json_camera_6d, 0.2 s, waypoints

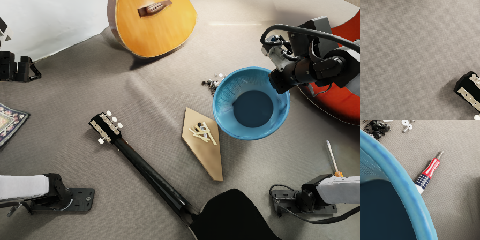R 291 -128 600, -4 -10 99, 84 -54 -1, 7. L -436 -123 525, 0 2 100, 100 2 0, 92. Camera 707, 0 -49 -87
{"right": {"position": [0.291, -0.128, 0.600], "rotation": [-0.542, -0.834, -0.104, 0.839, -0.544, -0.015], "gripper": 0.007}, "left": {"position": [-0.436, -0.123, 0.525], "rotation": [0.024, -1.000, 0.019, 1.000, 0.024, 0.004], "gripper": 0.092}}

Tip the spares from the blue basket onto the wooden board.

{"right": {"position": [0.323, -0.107, 0.599], "rotation": [-0.315, -0.945, -0.090, 0.947, -0.319, 0.034], "gripper": 0.000}, "left": {"position": [-0.436, -0.123, 0.525], "rotation": [0.024, -1.000, 0.018, 1.000, 0.024, 0.003], "gripper": 0.092}}
